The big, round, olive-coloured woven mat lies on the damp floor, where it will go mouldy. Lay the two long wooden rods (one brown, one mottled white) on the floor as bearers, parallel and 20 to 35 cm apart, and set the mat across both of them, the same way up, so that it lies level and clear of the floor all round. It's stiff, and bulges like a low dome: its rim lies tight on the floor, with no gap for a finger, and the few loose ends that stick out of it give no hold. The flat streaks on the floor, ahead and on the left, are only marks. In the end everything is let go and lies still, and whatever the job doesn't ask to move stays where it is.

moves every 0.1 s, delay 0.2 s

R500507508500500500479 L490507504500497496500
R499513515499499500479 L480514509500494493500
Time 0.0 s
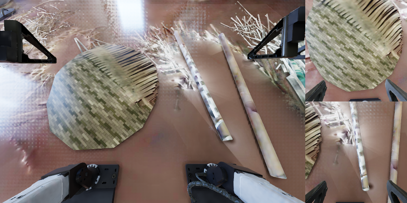C564 R564534297498588547600501502093 L429534295501587549600501496093

R499525529499498500489 L465526516500489487500
R498532541499497499500 L458533523501488482500
R498536548499497499500 L455536527503487480500
R498535552 L456534530505488479500
R499534553502498499500 L457531531506488479500
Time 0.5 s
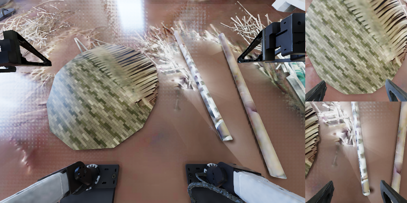C564 R563543304497590543600502504073 L416543298504588547599489513093

R499533552502498499500 L456530531507487478500
R498533553502498498500 L455531530506486478500
R498534552502497498500 L455530530506486478500
R497532553503497498500 L454527531506485478500
R498529554503497499500 L452524532507484479500
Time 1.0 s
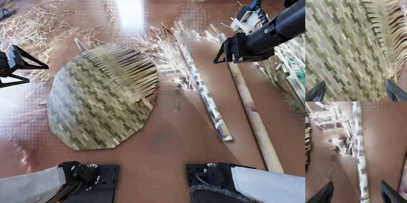C564 R563561323495593538600502508073 L394562308518585549585462535093

R498526556504497498500 L451523531507484479500
R497526556504497498500 L452524529507483478500
R496528554503496498500 L452526529506483478500
R497529554503496499500 L452527527505483477500
R497530553502496499500 L452527528505483476500
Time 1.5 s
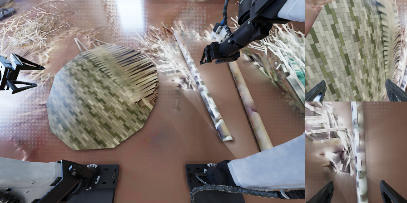C564 R562576340495593535599502510073 L374575318525579556566444550093

R496531551502496499500 L453528526504482476500
R495526542501496499500 L462524521503484477500
R494521534501496499500 L471520516502487478500
R495510520501497499500 L487509508501492483500
R496502510 L499502502501495487500
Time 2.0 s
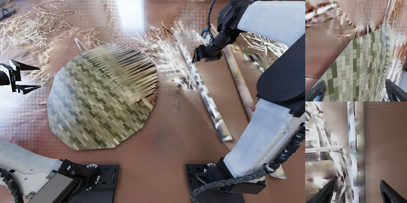C564 R562590358494594535599501513073 L353589329527570565540430559093

R496499504 L507498498500498490500
R496498503 L507497498501499493500
R496499503 L506497498501499494500
R497500503 L505498498501500495500
R497500502 L505498498500500496500
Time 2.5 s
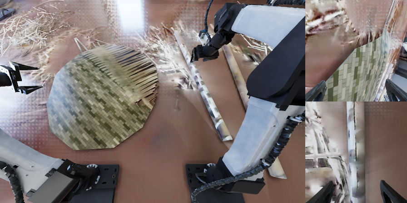C564 R562591362494593536599501514073 L350591331530568567530426561093

R498502501 L503499498
R499504499 L501499498
R500503499
hold
hold
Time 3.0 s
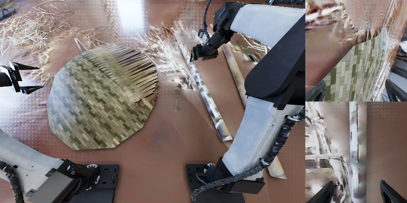C564 R561591362494593536599500516073 L351591330532566568527425560093

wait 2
R502512500
R502525500
R503537500
R504542500
R504535503
R504528504
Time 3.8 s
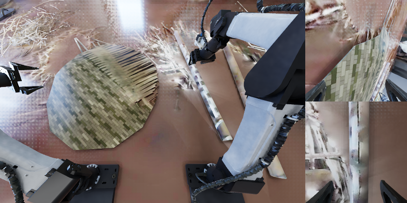C564 R561598361494594534599501516073 L351591330532566568527425561093

R504516504502501500460
R504509503502501500460
R504505502502501500460
R502506501501501501462
R502506501501501501462
